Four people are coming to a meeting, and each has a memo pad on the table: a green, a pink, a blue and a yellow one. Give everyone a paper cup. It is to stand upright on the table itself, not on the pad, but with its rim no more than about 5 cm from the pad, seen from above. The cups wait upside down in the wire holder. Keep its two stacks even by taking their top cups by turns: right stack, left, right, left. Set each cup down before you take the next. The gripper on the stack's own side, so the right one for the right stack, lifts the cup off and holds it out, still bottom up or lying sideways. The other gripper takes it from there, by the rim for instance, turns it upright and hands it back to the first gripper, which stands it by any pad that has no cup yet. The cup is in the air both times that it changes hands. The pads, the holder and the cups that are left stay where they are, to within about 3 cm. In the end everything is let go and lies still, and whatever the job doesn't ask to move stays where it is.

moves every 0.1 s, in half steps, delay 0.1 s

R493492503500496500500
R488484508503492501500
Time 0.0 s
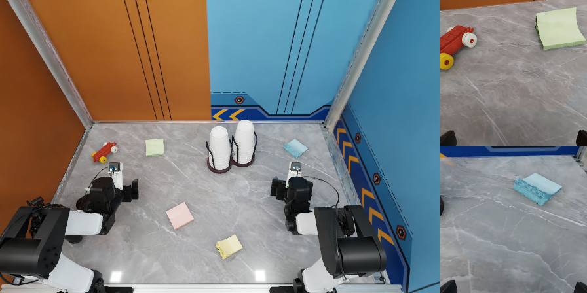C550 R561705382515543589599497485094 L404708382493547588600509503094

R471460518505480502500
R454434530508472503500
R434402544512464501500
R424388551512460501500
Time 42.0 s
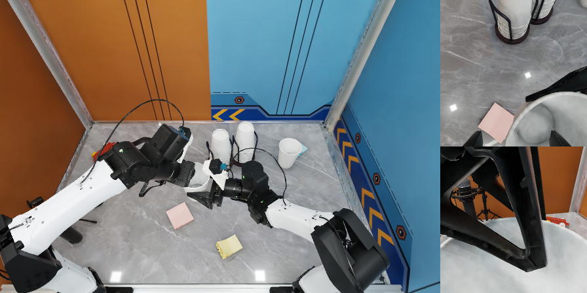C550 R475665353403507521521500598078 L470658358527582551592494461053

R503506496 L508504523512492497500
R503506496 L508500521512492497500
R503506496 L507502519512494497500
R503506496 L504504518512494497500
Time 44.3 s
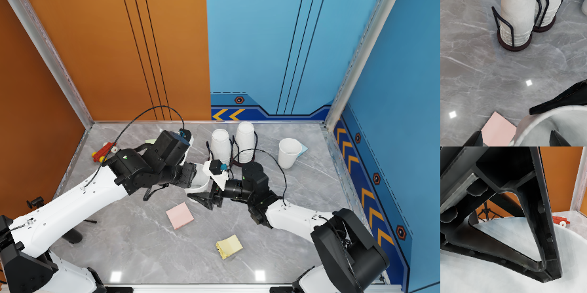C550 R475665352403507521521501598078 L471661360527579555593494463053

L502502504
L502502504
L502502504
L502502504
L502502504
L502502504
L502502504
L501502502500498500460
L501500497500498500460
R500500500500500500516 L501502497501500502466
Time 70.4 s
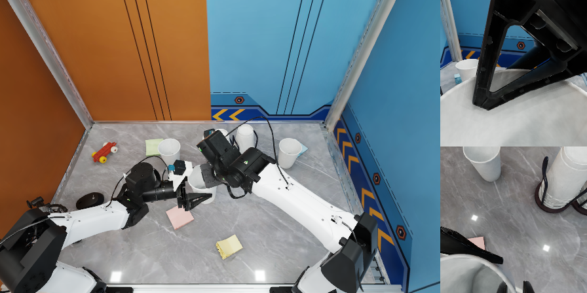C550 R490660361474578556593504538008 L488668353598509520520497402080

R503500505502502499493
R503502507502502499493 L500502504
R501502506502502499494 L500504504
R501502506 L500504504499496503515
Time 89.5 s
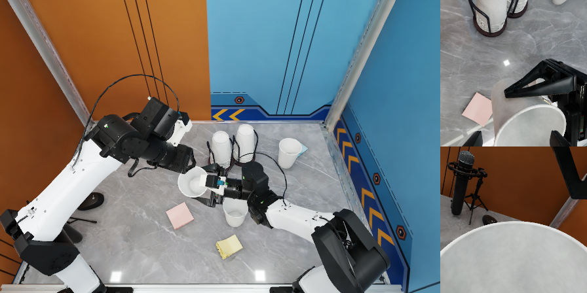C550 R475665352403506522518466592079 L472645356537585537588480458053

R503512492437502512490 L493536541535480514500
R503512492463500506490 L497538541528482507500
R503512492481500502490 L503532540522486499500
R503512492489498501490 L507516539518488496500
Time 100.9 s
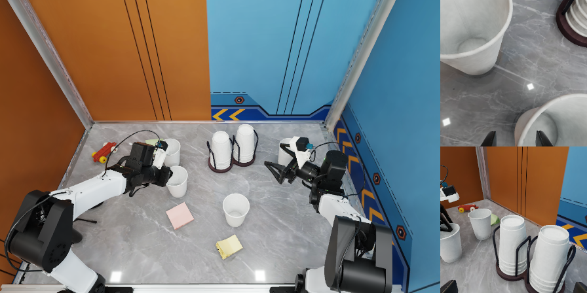C550 R539664380424506564565502576093 L447701385532578554592488463032

L500496496
L500494496
L500488496
L500480496
L501444497
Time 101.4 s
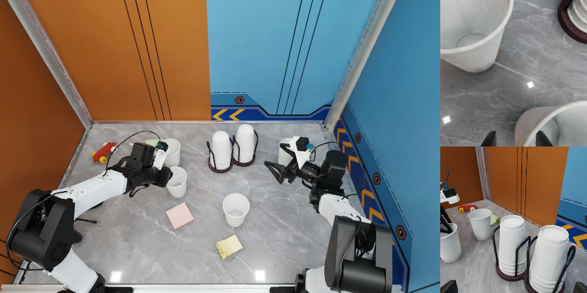C550 R539664380424506564565502576093 L447702384532579553592488463032

L504408503
L503366505
L500344500508500498500
L488364475504500500540
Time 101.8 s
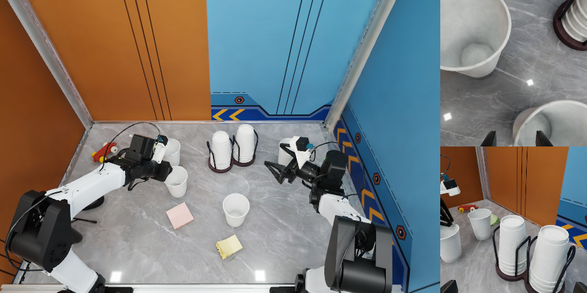C550 R539664380424506564565502576093 L447693386531579553592488463032

L478394453501500502540
L472436445496500502540
L473458451496500502523
L479466464500500500513
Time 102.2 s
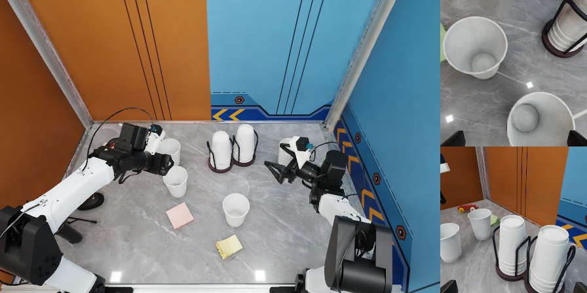C550 R539664380424506564565502576093 L445679382531578554592489463086

L483470468
L488472470
L490476474
L490474474
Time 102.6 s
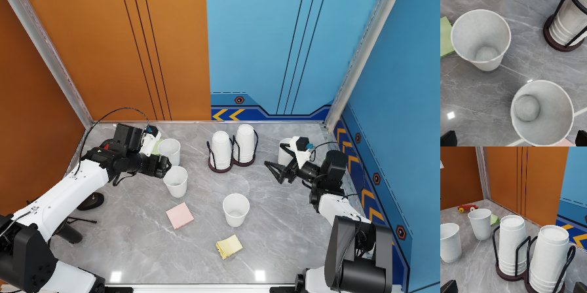C550 R539664380424506564565502576093 L443677379531579553592489463093

L488474475
L490476478
L494476483
L496478486
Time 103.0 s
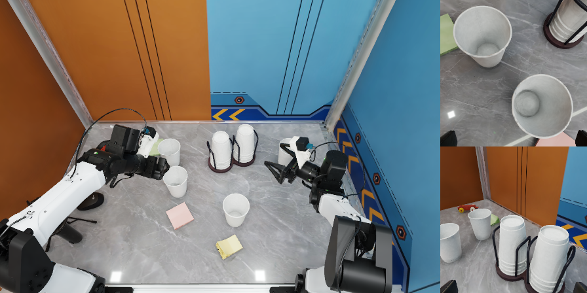C550 R539664380424506564565502576093 L442677377531579553592489463093

L496480486
L497480488
L497480488
L497480488
L497480488
L497478488
L497478488
L498480490
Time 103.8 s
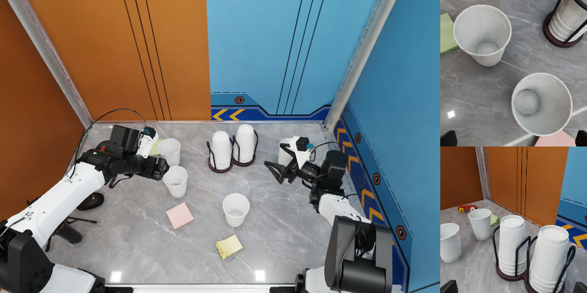C550 R539664380424506564565502576093 L442676377531579553592489463093

L498486492
L498488492
L498488492
L498488492
L498488492
L498488492
L499488494
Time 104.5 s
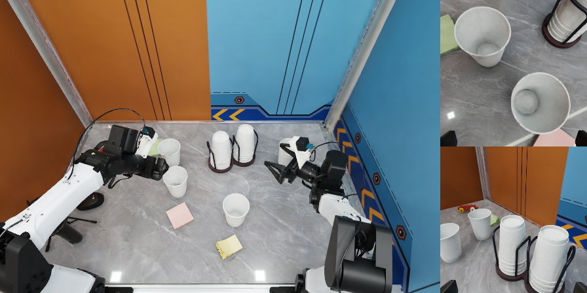C550 R539664380424506564565502576093 L442675376531578553592489463093

L498492496
hold
hold
hold
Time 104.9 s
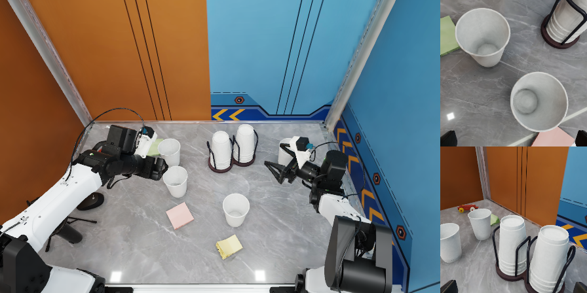C550 R539664380424506564565502576093 L442674376532578554592489463093

hold
hold
hold
hold
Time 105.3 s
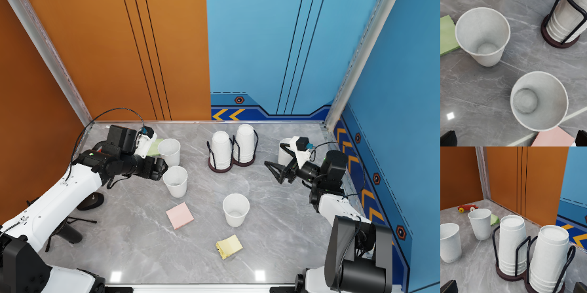C550 R539664380424506564565502576093 L442675375532578554592488463093

hold
hold
hold
hold
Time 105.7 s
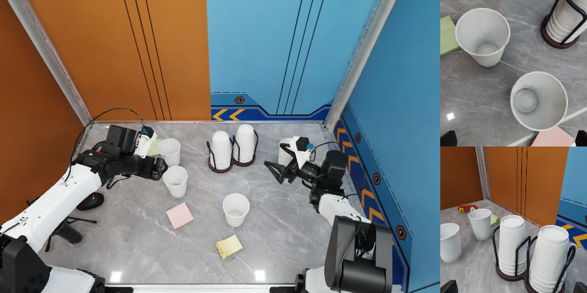C550 R539664380424506564565502576093 L441674375532578554592488462093

hold
hold
hold
hold
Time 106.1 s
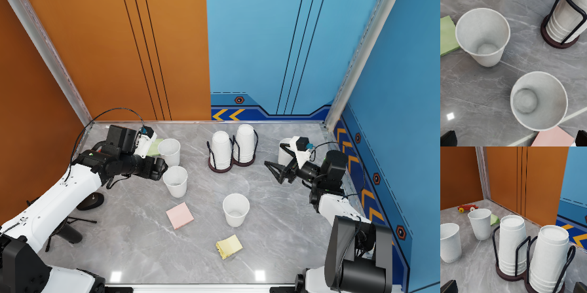C550 R539664380424506564565502576093 L441674375532578554592488462093

done
